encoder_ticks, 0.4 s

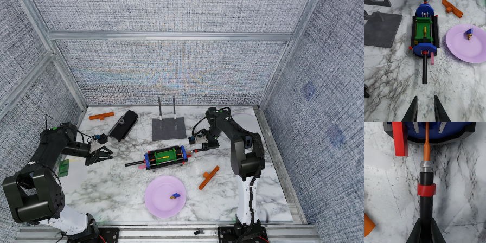R joints 12 124 99 -66 -16 -92, 393 -178 54, -6 26 -96, 97 23 0, 13. L joints 16 91 72 -74 48 94, 288 261 171, 18 -73 -66, -97 -24 0, 21. Camera -126 -51 887, 65 -1 -76, -1 -100 1
2184,3453,3175,1294,1867,1003,13,2235,3085,2864,1204,2596,3121,21

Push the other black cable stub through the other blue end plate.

2215,3453,3176,1301,1865,1034,0,2235,3085,2864,1204,2596,3121,20
